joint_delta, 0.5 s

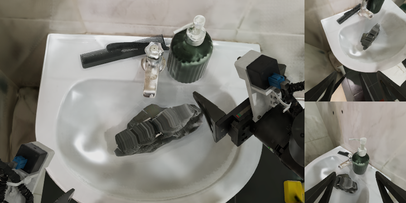R joints 47 81 25 38 19 8, 305 -68 145, 85 42 -31, 44 -90 -2, 90. L joints 0 51 23 -31 26 34, 217 238 85, 48 -43 -76, -66 -75 1, 87. Camera 148 77 663, 27 -6 -96, -21 -98 0

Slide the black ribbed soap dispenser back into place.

R506469516367498509501 L500500500500500500501
